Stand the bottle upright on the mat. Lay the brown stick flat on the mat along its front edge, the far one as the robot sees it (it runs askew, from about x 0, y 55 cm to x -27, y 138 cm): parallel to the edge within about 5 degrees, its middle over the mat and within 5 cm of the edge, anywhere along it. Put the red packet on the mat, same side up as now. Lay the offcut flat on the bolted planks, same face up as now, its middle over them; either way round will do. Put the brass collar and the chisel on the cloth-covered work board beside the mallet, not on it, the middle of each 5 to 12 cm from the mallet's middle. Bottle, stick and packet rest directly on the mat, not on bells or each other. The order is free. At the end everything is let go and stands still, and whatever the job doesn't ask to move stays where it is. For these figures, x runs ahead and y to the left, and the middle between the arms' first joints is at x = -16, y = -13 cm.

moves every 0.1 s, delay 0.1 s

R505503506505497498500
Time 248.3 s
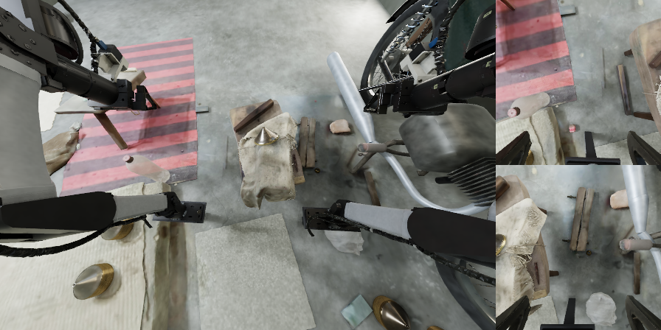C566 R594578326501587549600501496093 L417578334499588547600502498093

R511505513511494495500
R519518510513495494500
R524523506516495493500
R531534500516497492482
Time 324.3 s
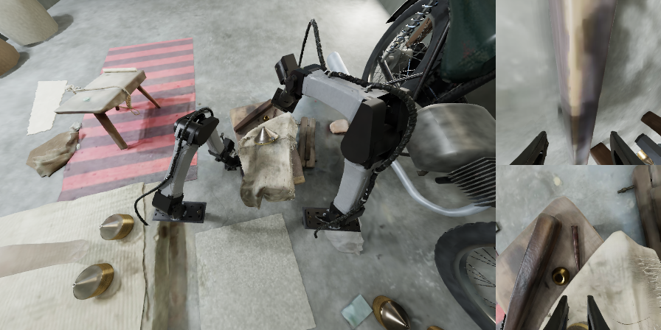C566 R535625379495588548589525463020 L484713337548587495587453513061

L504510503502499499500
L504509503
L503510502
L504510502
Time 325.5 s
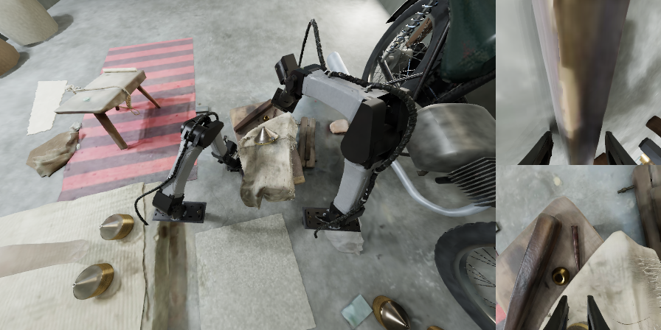C566 R535625379495588548589525463020 L487717336549587495587452512052

L502502498
L502502498
L502502498499501498493
L501502498499501498493
hold
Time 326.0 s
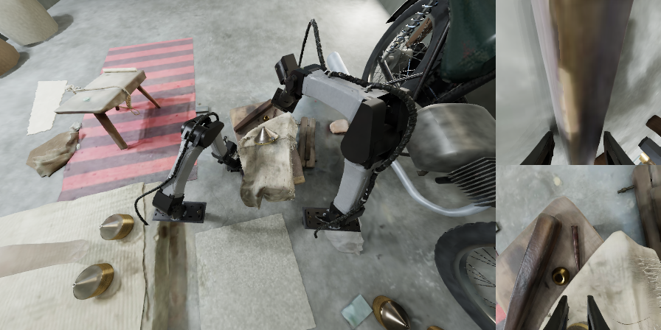C566 R535625379495588548589525463020 L487718336550587494586451512046

hold
hold
hold
L500500501501500501460
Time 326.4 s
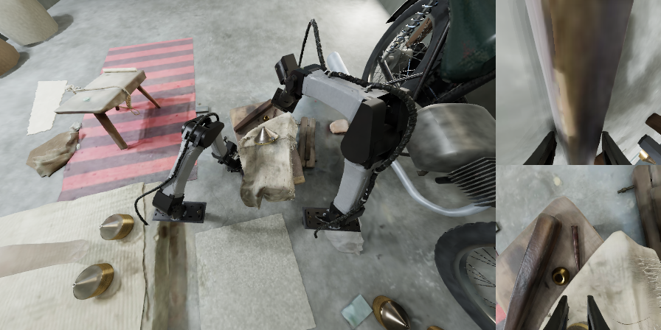C566 R535625379495588548589525463020 L487718335551586494586450511045

L500500501501500501460
L500500501500500501461
L499500501500499501461
L499500501500500501461
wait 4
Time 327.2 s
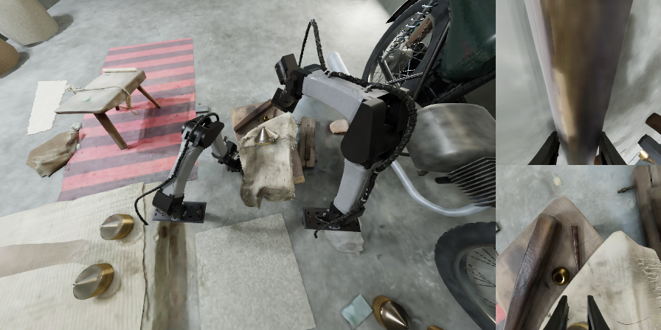C566 R535625379495588548589525463020 L487718336550586493586450511040

L497488501501501498490
L494476501502504496490
L482466500503502494490
L471455504505499493490
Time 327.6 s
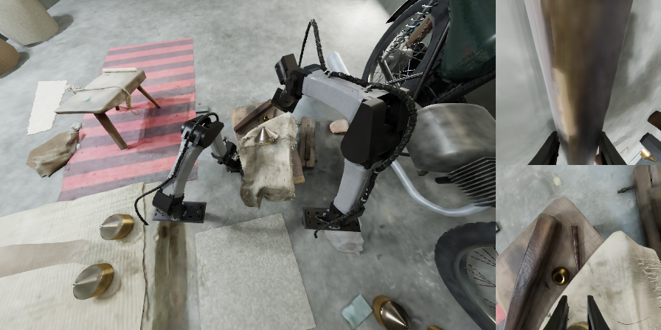C566 R535625379495588548589525463020 L484717333549587491587452510040

L458450506505494491490
L449450506505491491490
L443454497503489492490
L439458488500488494490
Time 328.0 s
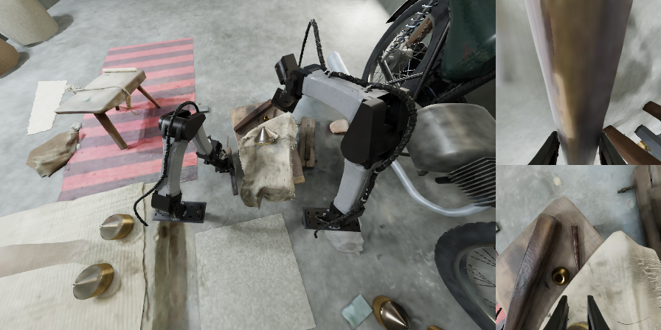C566 R535625379495588548589525463020 L465706331551586498584450522040

L439460485500487495490
L440461485500487496490
L440463485501486496490
L439465485501485497490
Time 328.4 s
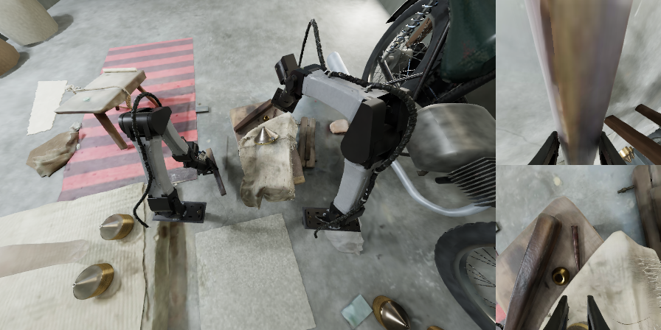C566 R535625379495588548589525463020 L441697327550586507578451539040

L438467482500484497490
L438469479499483498490
L438471478498483499490
L438472477497483499490
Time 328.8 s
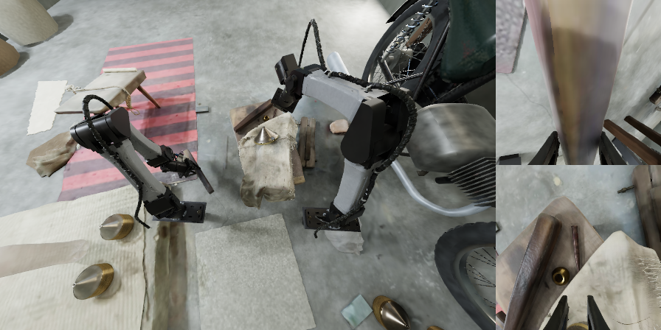C566 R535625379495588548589525463020 L417689323546586519566452557040

L437473478497482499490
L435473481498482499490
L435473481498481499490
L435473481498481499490
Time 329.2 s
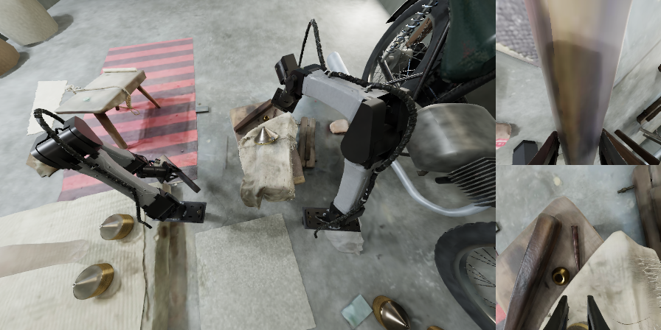C566 R535625379495588548589525463020 L393684317539588527551455573040

L436474480498480498490
L436475480498479497490
L436477479498478496490
L438482478498476494490
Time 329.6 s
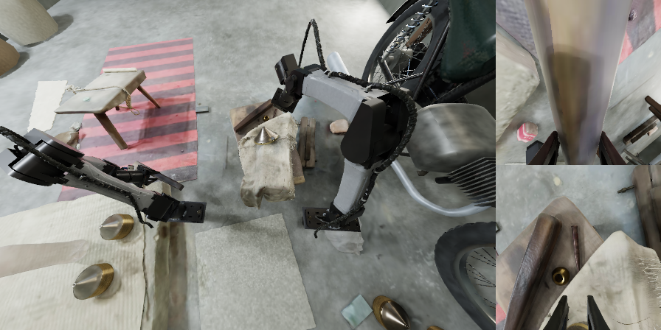C566 R535625379495588548589525463020 L366677312527590535535457583040

L441486476498475492490
L443488475498474491490
L442488476499475491490
L440487477500476492490
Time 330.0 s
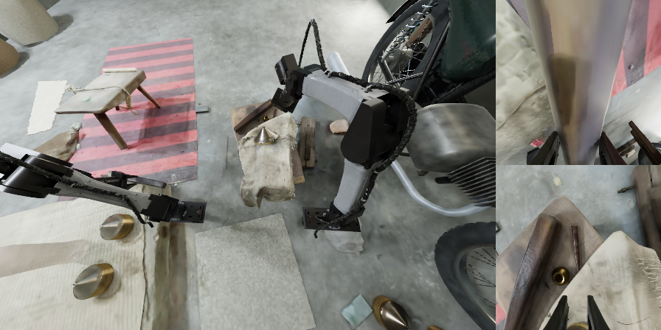C566 R535625379495588548589525463020 L342675304518590540511458590040

L439488477500477492490
L440488476501477492490
L440490476501478493490
L441492476501479493490
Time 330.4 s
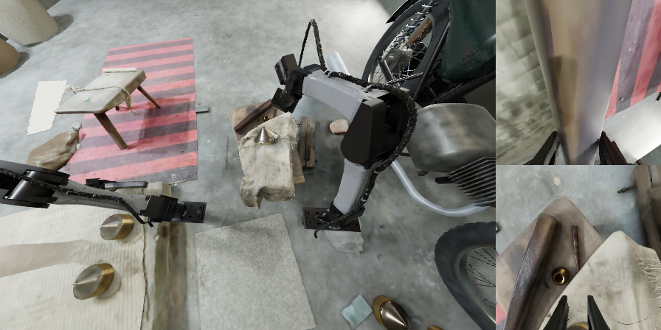C566 R535625378495588548589525463020 L317674296509590542491459591040

L445498480502482496490
L449504484503486499490
L466515490503490500490
L476523495503493501490
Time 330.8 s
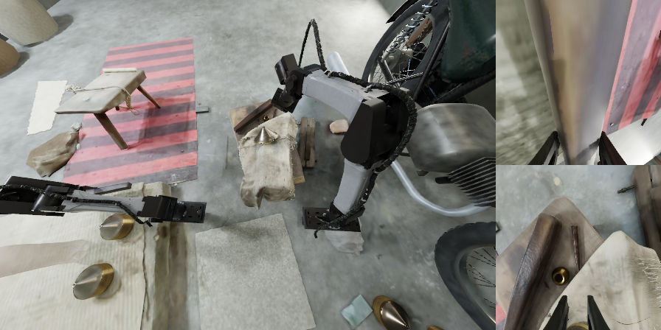C566 R535625379495588548589525463020 L297678289500590543479458588040

L491520499503496500490
L494513501503497500490
L493502503504499502490
L489494504505500505490
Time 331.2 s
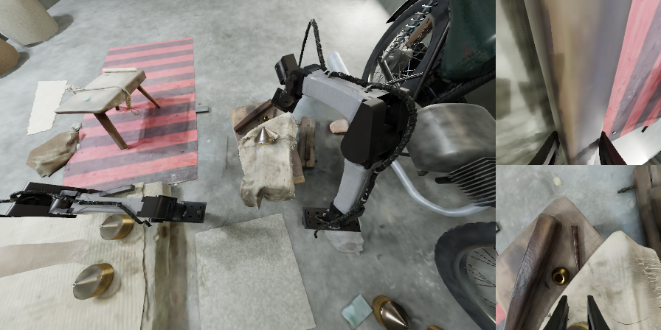C566 R535625379495588548589525463020 L298688289503590543476459588040

L491497503504500504490
L496502501503500502490
L498502501
hold
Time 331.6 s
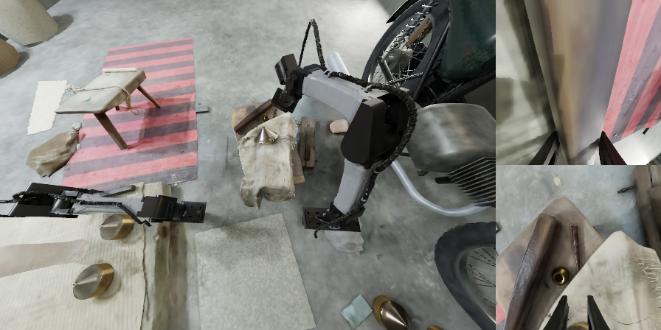C566 R535625379495588548589525463020 L297689289502590543476459588040

L498498501
L498498501
L498498501
L498498501
L498498501
L498498501
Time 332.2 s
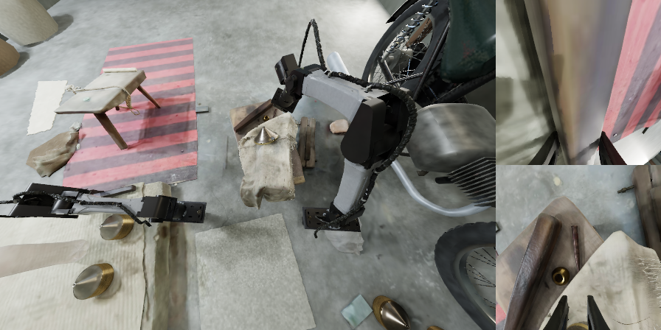C566 R535625378495588548589525463020 L297689289502590544476457587040

L499498501
L499499501
hold
hold
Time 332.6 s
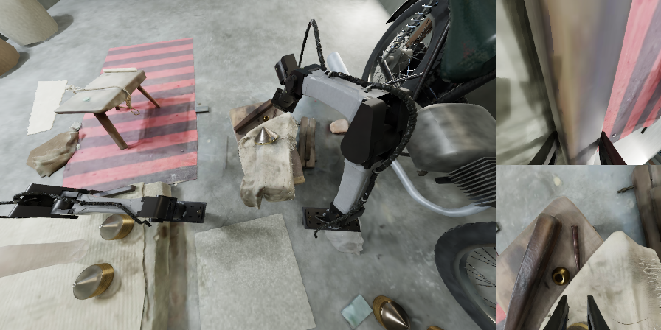C566 R535625379495588548589525463020 L296689289500589545477456587040

L502499501
L502499501
L502499500
L502499500
hold
L501499500500500499517
L500499500500500500517
L500499500500500500516
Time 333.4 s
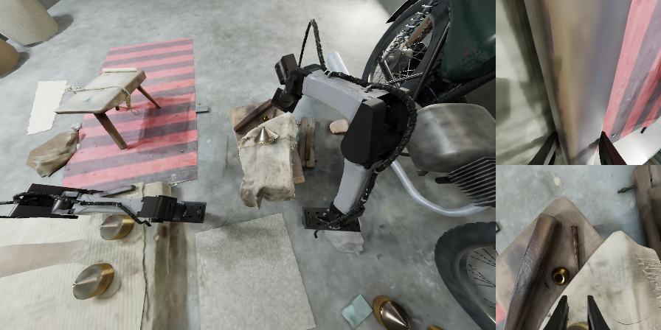C566 R535625379495588548589525463020 L296688289500589547477455586054

L500500498
L500501497
L500500498
L500496496
L500491495
L501482492
L502473489498501499500
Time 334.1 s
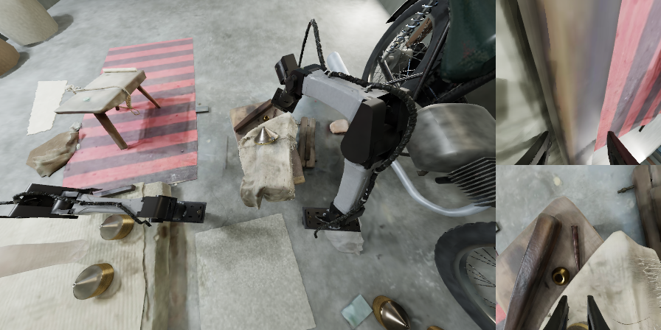C566 R535625378495588548589525463020 L297688289501588547477455586055

L515461487494507499500
L526451486491514500500
L544452492487525500511
L556460498485533501511
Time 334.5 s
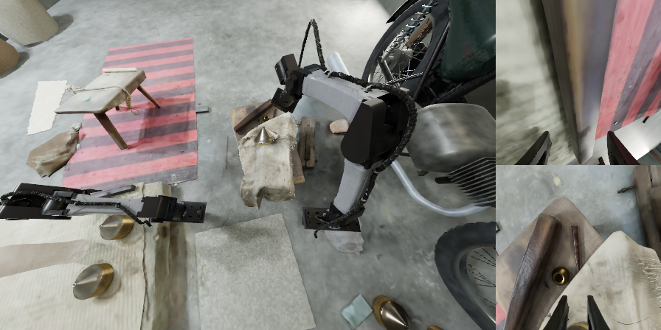C566 R535625378495588548589525463020 L305678285508590542484460590060

L563476504484536502512
L565488512484538502506
L561495514485537504500
L555498511486536507500
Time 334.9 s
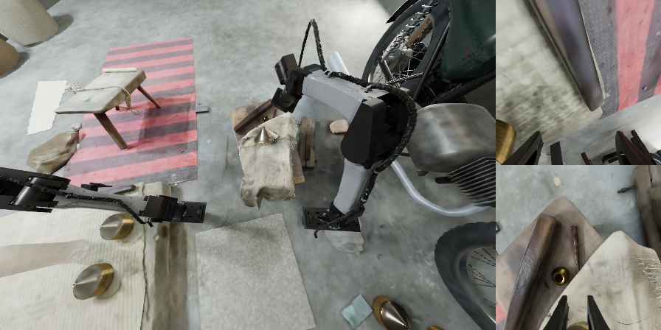C566 R535625378495588548589525463020 L328673289524594524516472595071

L556500508487535508500
L556502507487534508500
L556506507488534508500
L556509508488534509500
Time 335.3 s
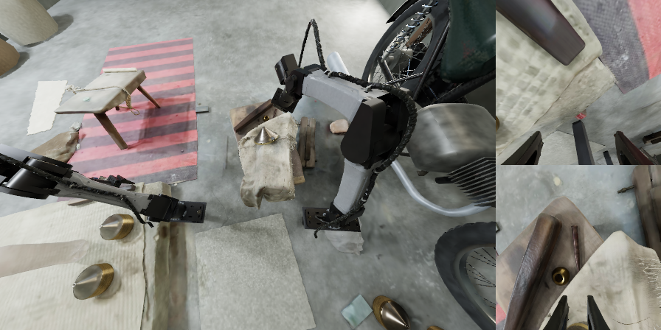C566 R535625378495588548589525463020 L352674293529596503549482585071

L556513507489533510500
L556515507490533511500
L551520507493532513500
L548525509495531515500
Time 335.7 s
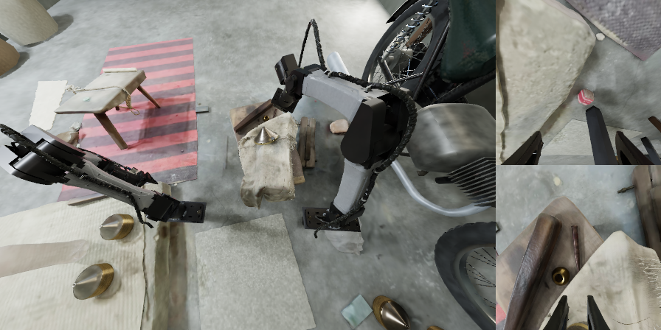C566 R535625378495588548589525463020 L377679295524596483578491562071

L540535510499534517500
L534543512502537518500
L521545498504535516500
L514547482504531513500
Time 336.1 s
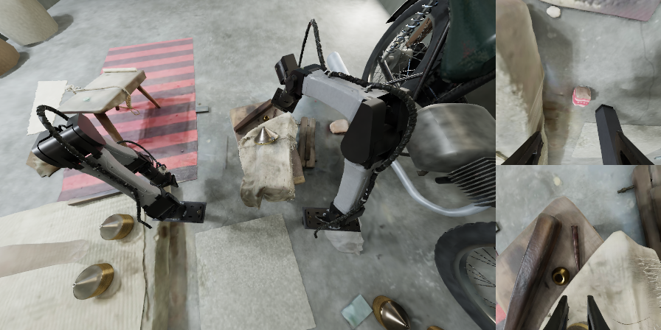C566 R535625378495588548589525463020 L395690296506597476596500527071

L506541469503522510500
L500536468503516509500
L496532477502510507500
L497530481500505504500
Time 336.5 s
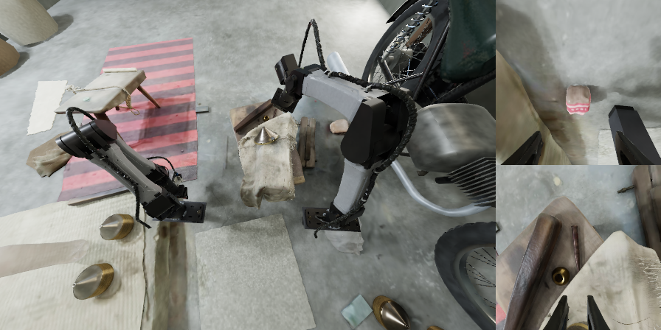C566 R535625378495588548589525463020 L401702283501597474599502510071

L500523489500502502500
L506517492500499499500
L503509496
L502505498
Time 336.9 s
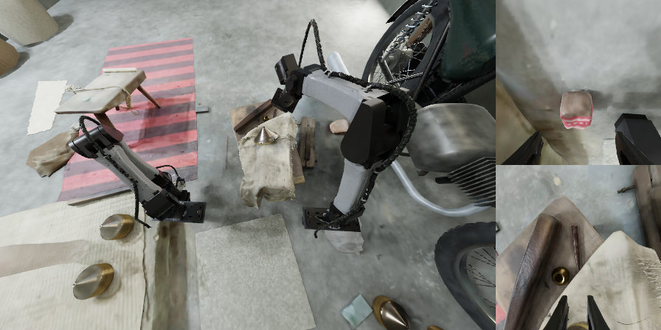C566 R535625378495588548589525463020 L402709280501597474600501509071

L502502497
L503502496
L503501495
L504501495
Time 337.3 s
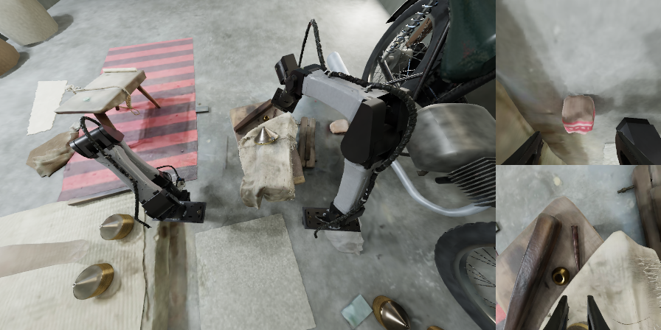C566 R535625378495588548589525463020 L401709281500597475600502509071

L504501495
L503501496
L502500497
L501499498
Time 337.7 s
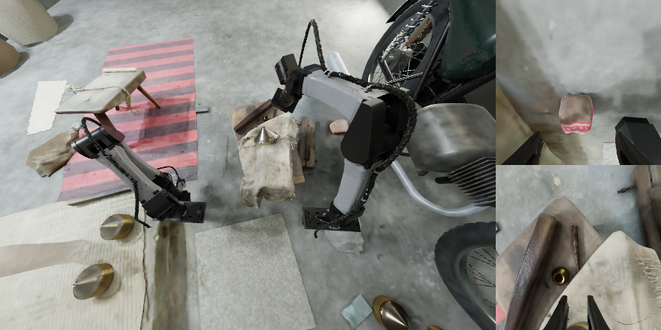C566 R535625378495588548589525463020 L402709280501597475600502509071

hold
hold
hold
hold
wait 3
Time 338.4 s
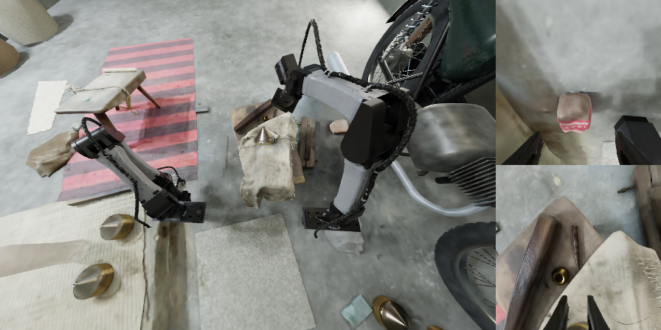C566 R535625378495588548589525463020 L402709279501597474600501509071

hold
L497502502
L495504503501501501500
L493505504502502502500
L491507505502503503500
L491507505502503502500
L492509504501503502500
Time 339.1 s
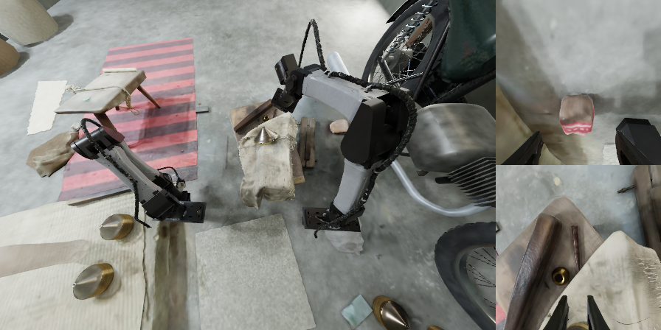C566 R535625378495588548589525463020 L402710280500597476600502509071

L493510503
L494510502
L495510501
L494510501
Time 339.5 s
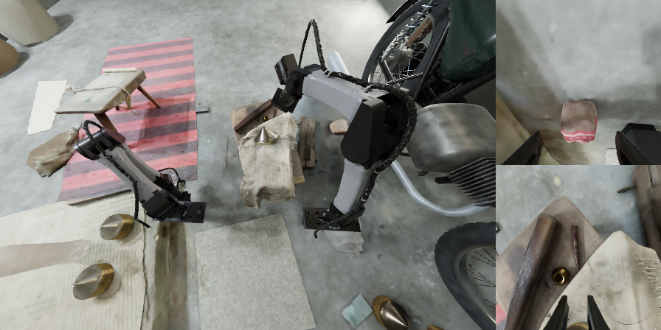C566 R535625378495588548589525463020 L401712279500597476600502509071

L494509502
L495509501
L495510502
L495510502
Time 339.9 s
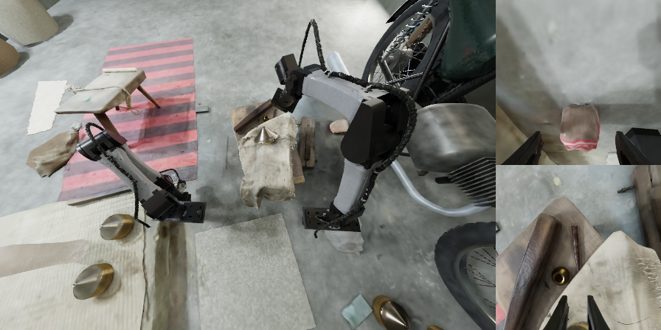C566 R535625378495588548589525463020 L401715279500597476600502509071

L495510501
L495510501
L496509501
L498508500499500500500
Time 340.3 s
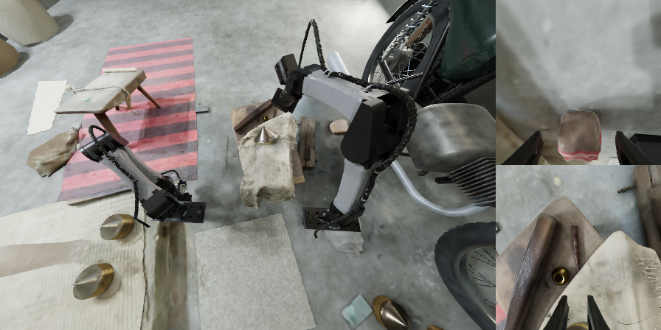C566 R535625378495588548589525463020 L401717278500597476600502509071

L499507499
L501508498498499499500
L503507496498499498500
L502505497498499499494
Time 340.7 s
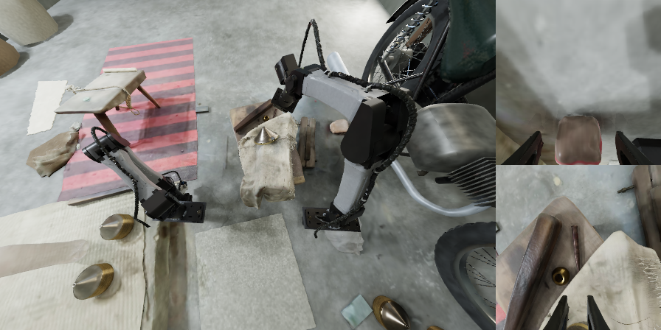C566 R535625378495588548589525463020 L401719278501597475600502509071

L501503498499499499494
L501503499
L501503499
L500502499
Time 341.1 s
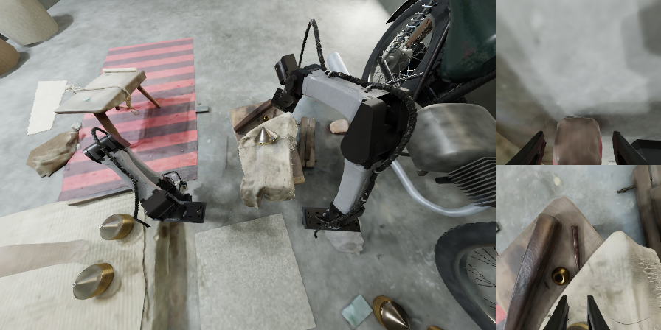C566 R535625378495588548589525463020 L401719278501597475600501510066

L500502499
L500502498499500500492
L501501498499500500492
L501501498499500500495
hold
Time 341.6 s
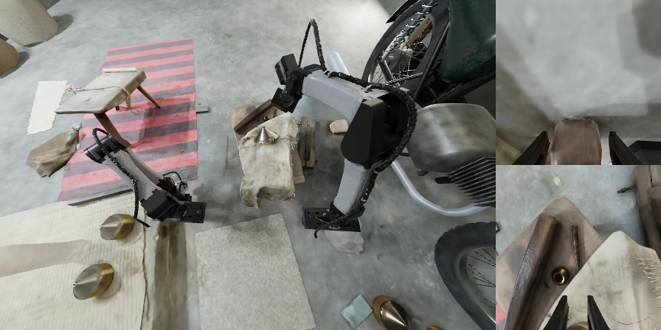C566 R535625378495588548589525463020 L402719277502597474600501510059

hold
hold
L500500500500500500460
L500500500500500500460
L500500500500500500461
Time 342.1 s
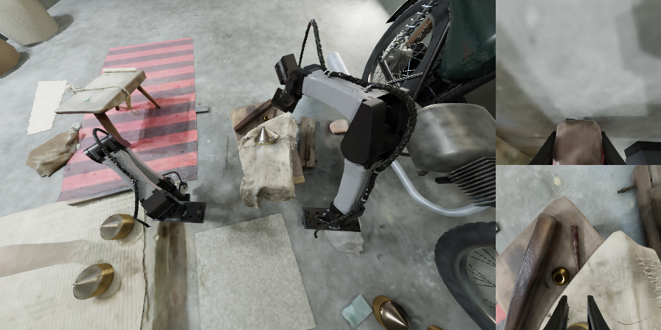C566 R535625378495588548589525463020 L402719277501597474600501510034

L500500500500500500466
L500500500500500500466
L500500500500500500466
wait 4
L500500500500500500538
L500500500500500500538
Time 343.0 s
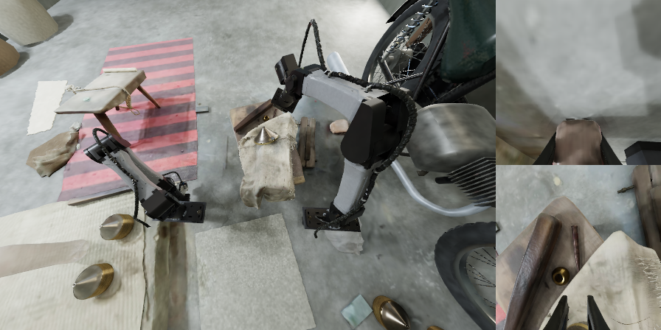C566 R535625378495588548589525463020 L402719277501597474600501510039

L500500500500500500532
hold
hold
hold
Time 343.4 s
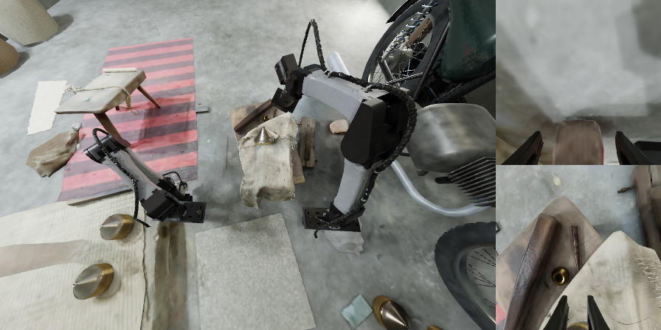C566 R535625378495588548589525463020 L402719277501597474600501510071

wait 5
L500500500500500500460
L500500500500500500460
L500500500500500500460
L500500500500500500466
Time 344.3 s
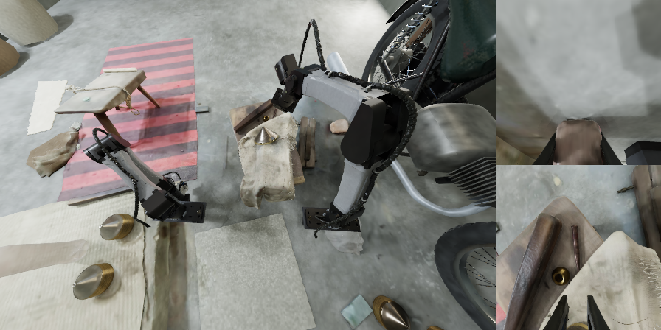C566 R535625378495588548589525463020 L402719277501597474600501510034

L500500500500500500466
L500500500500500500466
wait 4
L510486494495496496490
L520472487490492492490
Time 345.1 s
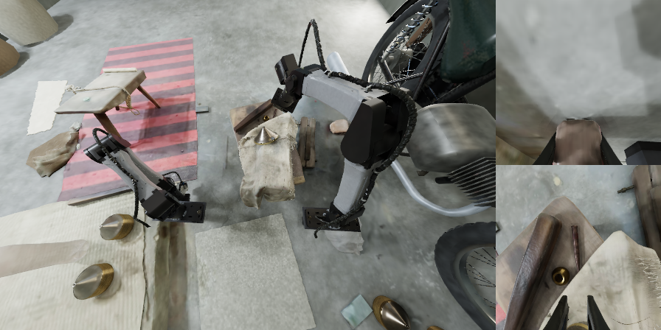C566 R535625378495588548589525463020 L402719277502596473599501511034

L520456493488489491490
L516446502488487492490
L508440514489485493490
L505436518490482492490
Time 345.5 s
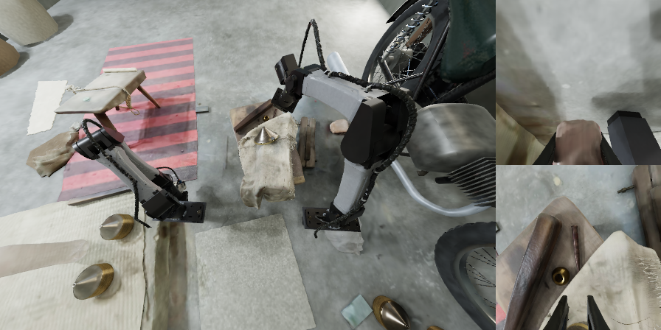C566 R535625378495588548589525463020 L403704280510593465597498523034

L491432516493477492490
L481428511495474493490
L472432496497471493490
L468438485499471494490
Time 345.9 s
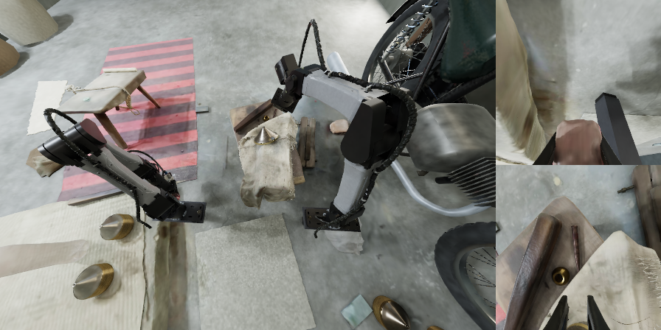C566 R535625378495588548589525463020 L393687286518593469589498545034

L472446467501474494490
L476451457502477495490
L483455445503479498490
L485457439504480501490
